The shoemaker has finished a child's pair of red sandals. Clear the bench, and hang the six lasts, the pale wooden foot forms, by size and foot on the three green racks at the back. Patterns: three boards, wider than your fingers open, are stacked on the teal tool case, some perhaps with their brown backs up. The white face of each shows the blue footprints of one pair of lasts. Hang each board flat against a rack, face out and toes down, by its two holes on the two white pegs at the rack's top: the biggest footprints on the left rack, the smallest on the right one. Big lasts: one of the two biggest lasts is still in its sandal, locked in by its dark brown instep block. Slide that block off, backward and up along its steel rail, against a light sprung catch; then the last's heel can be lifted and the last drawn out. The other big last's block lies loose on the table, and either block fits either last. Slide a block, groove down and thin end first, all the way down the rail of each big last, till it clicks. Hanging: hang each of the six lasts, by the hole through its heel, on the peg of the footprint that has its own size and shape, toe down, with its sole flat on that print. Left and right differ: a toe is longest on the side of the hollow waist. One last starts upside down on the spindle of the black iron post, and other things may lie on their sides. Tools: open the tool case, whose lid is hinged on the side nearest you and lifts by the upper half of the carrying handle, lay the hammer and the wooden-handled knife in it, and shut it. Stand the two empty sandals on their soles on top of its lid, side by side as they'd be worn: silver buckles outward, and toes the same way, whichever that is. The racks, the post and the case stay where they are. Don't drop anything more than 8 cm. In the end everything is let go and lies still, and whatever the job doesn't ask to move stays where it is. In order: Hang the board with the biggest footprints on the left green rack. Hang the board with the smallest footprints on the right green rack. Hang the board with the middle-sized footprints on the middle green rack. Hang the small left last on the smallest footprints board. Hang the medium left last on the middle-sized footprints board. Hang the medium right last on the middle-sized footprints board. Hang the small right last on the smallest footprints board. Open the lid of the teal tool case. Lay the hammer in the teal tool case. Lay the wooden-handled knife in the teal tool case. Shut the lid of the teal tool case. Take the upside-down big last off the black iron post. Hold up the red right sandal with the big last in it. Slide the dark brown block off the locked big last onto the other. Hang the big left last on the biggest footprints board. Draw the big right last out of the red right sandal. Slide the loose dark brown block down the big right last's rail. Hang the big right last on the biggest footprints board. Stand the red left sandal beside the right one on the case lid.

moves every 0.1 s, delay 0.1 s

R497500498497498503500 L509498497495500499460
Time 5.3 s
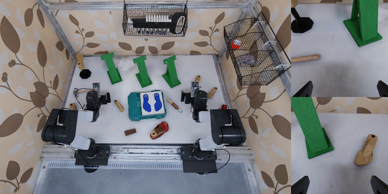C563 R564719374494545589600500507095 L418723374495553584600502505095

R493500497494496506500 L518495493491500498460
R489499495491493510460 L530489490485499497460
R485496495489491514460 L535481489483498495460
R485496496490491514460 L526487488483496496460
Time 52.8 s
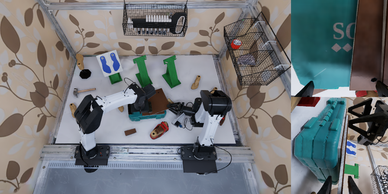C563 R527722346405510530488401496025 L485722337500600500599500510091

R507499493487510500500 L490483502
R507499497483513500500 L489479501
R506500500478515499500 L489477502
R504504500474516499500 L489477502
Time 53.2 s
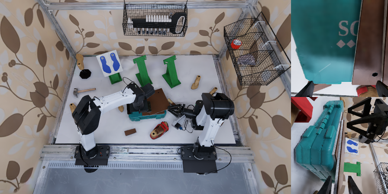C563 R528720343408514536488401508025 L483719336500600500599500511091

R503504502474517497500 L497486502
R502507501475516495500 L503494502
R502509501478514495500 L506498503
R504513503480513494500 L505498503
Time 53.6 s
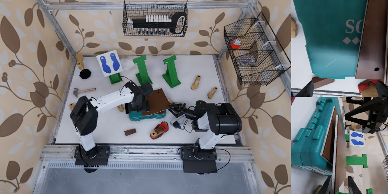C563 R528716343413522544488403523025 L482717336500600500599500511091

R505517503481512493500 L505498504
R503517505485509494500 L505498504
R501515509490506496500 L505498504
R500514512493505498500 L505498504
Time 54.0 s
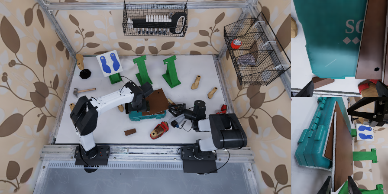C563 R528720343418532547485408537025 L482717336500600500599500511091

R499511513496504499500 L505498504
R499507514499503499500 L504498504
R499502514 L503500502
R499499513 L501502501
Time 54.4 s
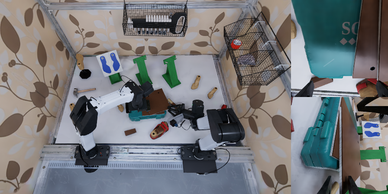C563 R528723344418535546485410541025 L483716337501600501599499511091

R499499509 L500503500
R500500507
R500500507
R500501507
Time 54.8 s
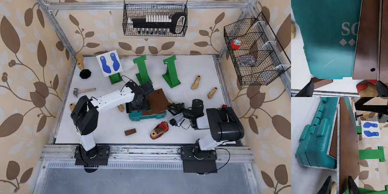C563 R528723345419535547485410540025 L483717337500600501599499511091

R500500506
R500500505
R500499503
hold
